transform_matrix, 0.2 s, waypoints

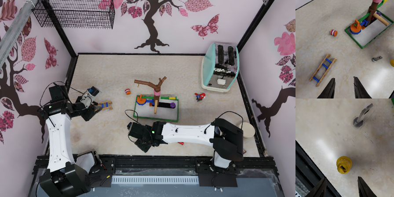R 106 62 62, 11 24 -96, 81 -59 -5, 51. L 239 278 198, 50 -50 -71, -71 -70 0, 31. Camera -120 42 918, 49 0 -87, 0 -100 0
right matrix: 0.576 0.809 0.115 0.106 0.773 -0.585 0.243 0.062 0.264 -0.051 -0.963 0.062; gripper: 0.051
left matrix: 0.497 -0.712 0.496 0.239 -0.507 -0.702 -0.500 0.278 0.704 -0.003 -0.710 0.198; gripper: 0.031

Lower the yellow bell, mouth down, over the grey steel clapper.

right matrix: 0.610 0.778 0.152 0.104 0.750 -0.629 0.205 0.060 0.255 -0.011 -0.967 0.057; gripper: 0.052
left matrix: 0.498 -0.709 0.499 0.239 -0.504 -0.705 -0.499 0.277 0.706 -0.004 -0.708 0.199
